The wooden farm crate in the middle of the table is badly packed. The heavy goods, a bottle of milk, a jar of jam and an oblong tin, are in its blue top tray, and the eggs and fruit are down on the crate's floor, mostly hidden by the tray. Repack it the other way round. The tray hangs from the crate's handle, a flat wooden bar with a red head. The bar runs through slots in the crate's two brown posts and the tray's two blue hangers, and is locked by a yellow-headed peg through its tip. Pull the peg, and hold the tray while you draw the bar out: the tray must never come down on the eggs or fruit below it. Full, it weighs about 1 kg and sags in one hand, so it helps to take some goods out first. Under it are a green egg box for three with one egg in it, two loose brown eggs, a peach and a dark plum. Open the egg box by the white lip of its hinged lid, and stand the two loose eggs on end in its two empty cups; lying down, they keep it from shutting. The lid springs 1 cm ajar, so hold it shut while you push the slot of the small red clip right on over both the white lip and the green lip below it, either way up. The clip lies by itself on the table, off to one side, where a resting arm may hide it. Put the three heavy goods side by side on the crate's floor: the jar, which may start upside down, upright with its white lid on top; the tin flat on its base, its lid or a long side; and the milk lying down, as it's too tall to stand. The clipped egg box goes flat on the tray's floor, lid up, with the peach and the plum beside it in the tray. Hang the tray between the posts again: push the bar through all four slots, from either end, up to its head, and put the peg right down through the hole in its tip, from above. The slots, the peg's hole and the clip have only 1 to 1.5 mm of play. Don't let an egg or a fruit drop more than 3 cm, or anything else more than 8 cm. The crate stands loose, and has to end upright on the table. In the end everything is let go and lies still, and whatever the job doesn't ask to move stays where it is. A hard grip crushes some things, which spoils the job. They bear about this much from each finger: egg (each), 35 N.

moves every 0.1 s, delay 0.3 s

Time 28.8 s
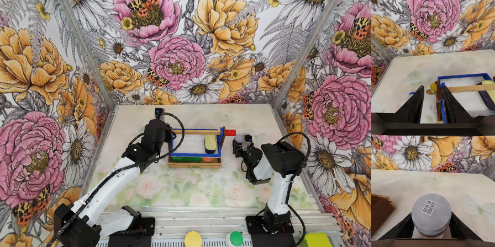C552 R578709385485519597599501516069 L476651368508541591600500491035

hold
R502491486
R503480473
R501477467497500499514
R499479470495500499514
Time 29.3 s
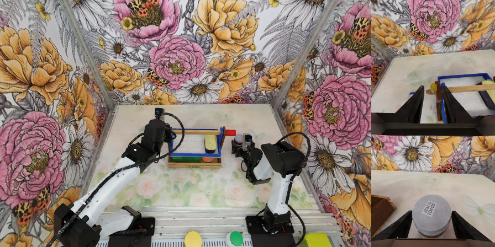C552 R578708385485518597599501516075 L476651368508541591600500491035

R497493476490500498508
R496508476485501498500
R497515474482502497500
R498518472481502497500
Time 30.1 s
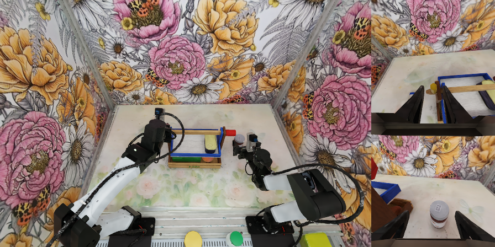C552 R575690372482519597598501518089 L476651368508541591600500491035

R489527455482503496500
R486530450483504496500
R483535451485505496500
R486537457487508495500
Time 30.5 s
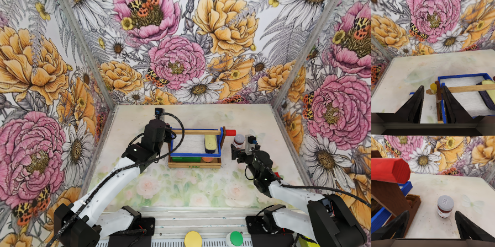C552 R569687364479526594598503520089 L476651368508541591600500491035

R487538464489512494500
R487534469493514494500
R483532475496516495500
R479525481500517496500
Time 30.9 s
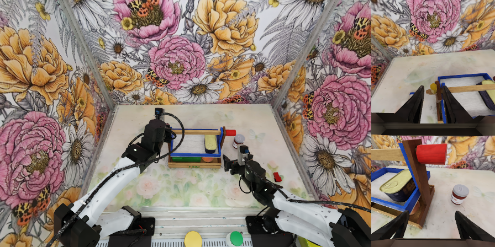C552 R557690349474533591597505526089 L476651368508541591600500491035

R468518487505518499500
R458511492509518503500
R454510496511519505500
R454510499512519505500
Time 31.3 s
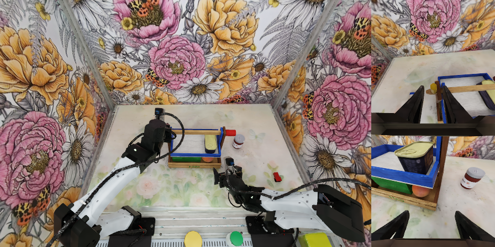C552 R545702339481543588598498522089 L476651368508541591600500491035

R461508505512517504500
R470509508512515500500
R485507514509513497500
R492505518507510495500
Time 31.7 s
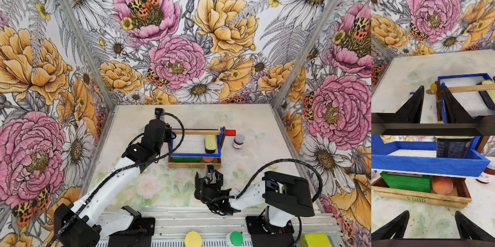C552 R524708336489537592599501512089 L476651368508541591600500491035

R501501519505507494500
R507500521504506493500
R510500521504505492500
R509501520503504492500
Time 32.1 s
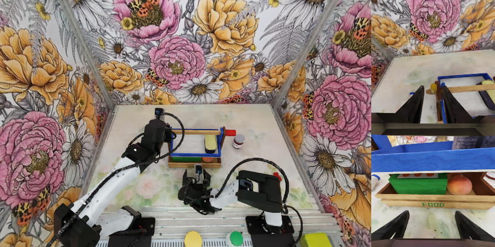C552 R513711340494531595600506504089 L476651368508541591600500491035

R507502519502504493500
R506502519501505493500
R506501524501506495500
R506501526500506495500
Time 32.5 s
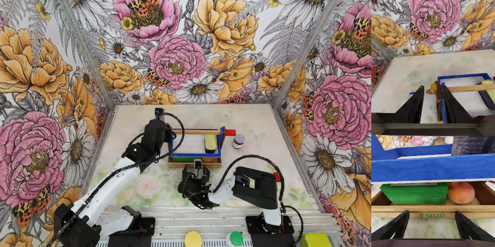C552 R513711346498528596600505501089 L476651368508541591600500491035

R507502525500506495500
R508502524500506495500
R509503521500506495500
R510503518500505495500
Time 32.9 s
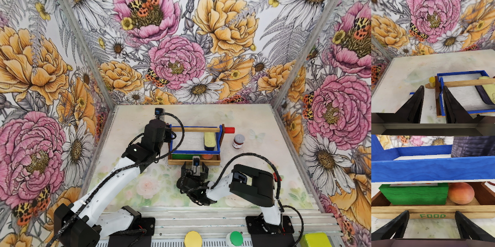C552 R512711350500528596600504499089 L476651368508541591600500491035

R511504515500505495500
R511504513500505495500
R511504511500505495500
R511505510500504495500
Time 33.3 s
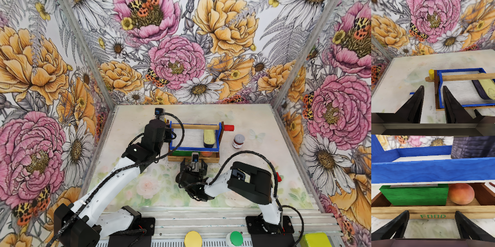C552 R511710354502528596600504497089 L476651368508541591600500491035

R512505509500504495500
R512505509500504495500
R512505508500504495500
R511505507500504495500
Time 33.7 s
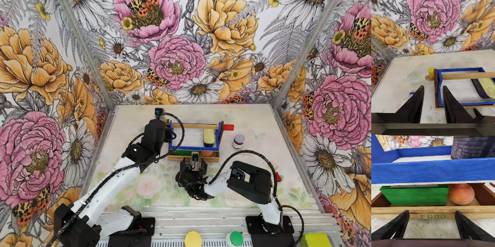C552 R511710355502528596600504496089 L476651368508541591600500491035

R511505506499504495500
R510504503499503495500
R508503501500503495500
R507503499500502496500
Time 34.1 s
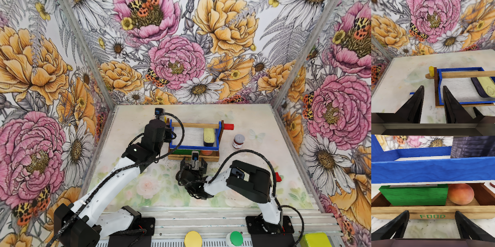C552 R512710357504527596600504495089 L476651368508541591600500491035

R506502499500502497500
R505501498500501497500
R504500498
R502500498
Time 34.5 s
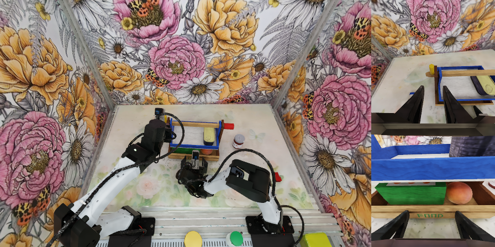C552 R513711358505528596600502494089 L476651368508541591600500491035

R502499498
R502499498
R502499499
R502499499
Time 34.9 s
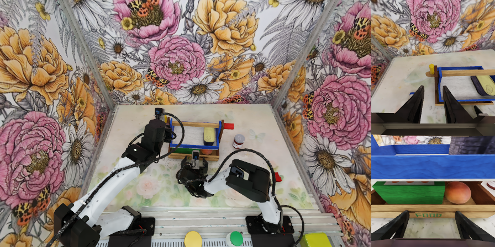C552 R513711358506528596600500493089 L476651368508541591600500491035

R501499499
R501499499
R501500499
hold
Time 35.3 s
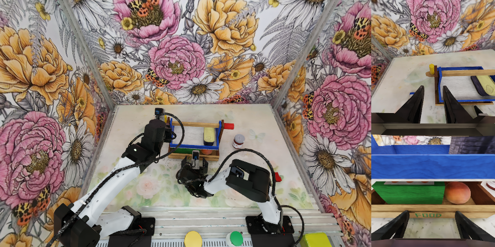C552 R514711358506528596600500493089 L476651368508541591600500491035

hold
hold
hold
hold
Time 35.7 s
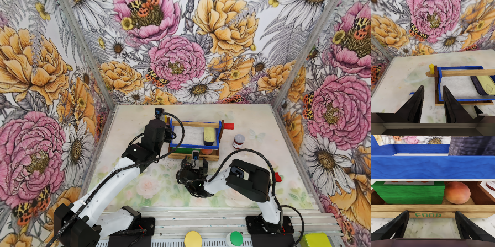C552 R514711358507528596600499493089 L476651368508541591600500491035

hold
hold
hold
hold
hold
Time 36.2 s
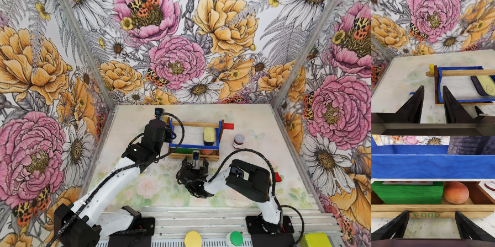C552 R514711358507528596600499493089 L476651368508541591600500491035

hold
hold
hold
hold
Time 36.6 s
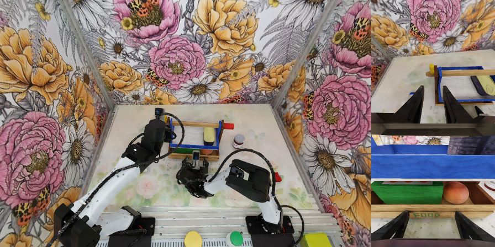C552 R514711358508528596600499492089 L476651368508541591600500491035

hold
hold
hold
hold
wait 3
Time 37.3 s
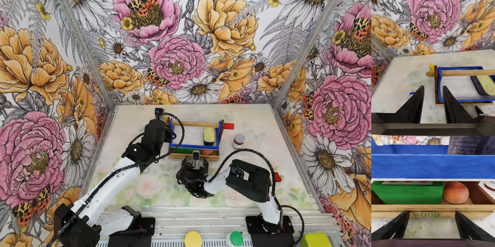C552 R514711358508528596600499492089 L476651368508541591600500491035

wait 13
R500495489
R501490479
R505483474498499501491
R508473472497499501491
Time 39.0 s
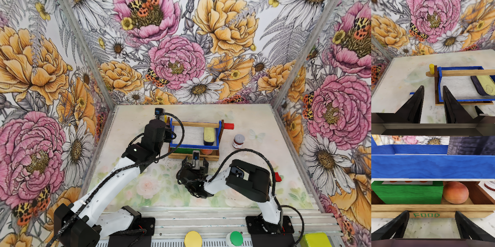C552 R514711358508528596600499492089 L476651368508541591600500491035

R512465478495500501483
R517463483494501499488
R521462490491500497493
R522460494489499496500
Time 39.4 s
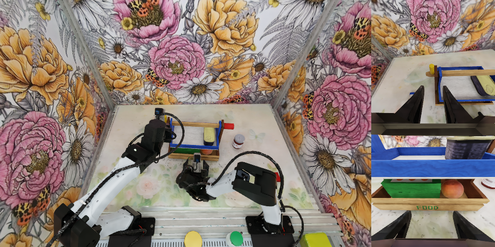C552 R515707352505530595600502494078 L476651368508541591600500491035

R522455503487498497500
R522450510486498498500
R522455517486498498500
R521462519486496496500
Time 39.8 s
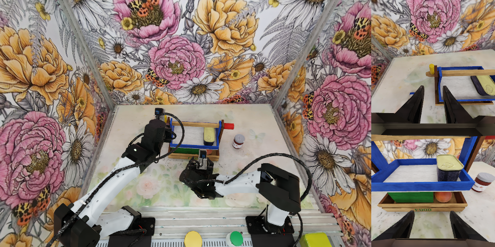C552 R520694349505535593600502494069 L476651368508541591600500491035

R517474518486495495500
R513481516487494495500
R507486510490494496500
R503487505493494497500
